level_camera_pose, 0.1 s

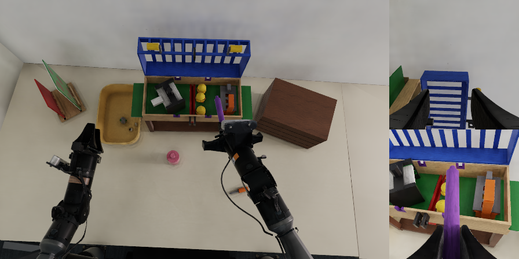R 108 702 213, -24 60 77, 97 16 18, 15. L -257 697 199, 11 5 99, 1 -100 5, 37. Camera 1002, 3 96 28, 100 -3 0
R527675303476560577597516518015 L436674300511505599501400505037

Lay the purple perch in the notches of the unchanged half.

R523678313481566573598515512000 L436674300511505599501400505038
